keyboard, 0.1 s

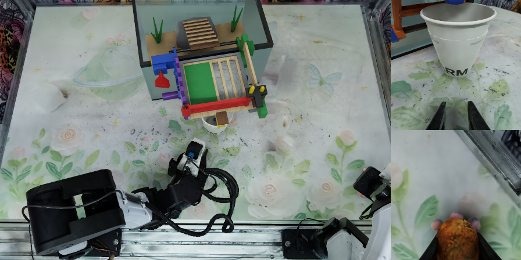R 448 815 151, 28 88 38, 79 2 -62, 42. L 0 806 233, 39 37 84, 91 0 -42, 28. Camera 844, -1 94 34, 100 2 0

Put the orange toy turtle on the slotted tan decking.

R> d1 r6 w1 x5 L> x1
